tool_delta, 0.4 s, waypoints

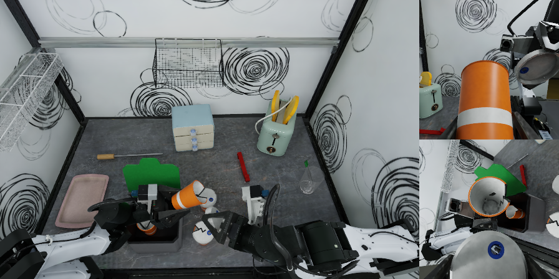R 21 571 211, -78 39 50, 51 85 13, 74. L -63 619 290, 95 -28 12, 12 -1 -99, 53. Camera 895, 1 77 63, 100 -1 0

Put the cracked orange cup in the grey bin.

R507500496498503499486 L502500500501501500477
